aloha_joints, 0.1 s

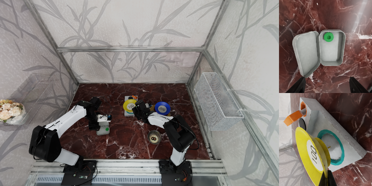R joints 36 101 55 3 0 90, 376 -37 82, 59 43 -68, -56 -39 -73, 4. L joints -18 88 64 -66 0 61, 247 226 99, -1 1 -100, -98 -19 1, 69. Camera -107 -85 905, 63 1 -78, 1 -100 -1
[-0.316, 1.538, 1.118, -1.150, -0.001, 1.066, 0.74, 0.632, 1.764, 0.954, 0.059, -0.007, 1.574, 0.04]

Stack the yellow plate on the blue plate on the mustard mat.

[-0.316, 1.538, 1.118, -1.150, -0.001, 1.066, 0.75, 0.632, 1.736, 0.977, 0.025, -0.006, 1.573, 0.00]
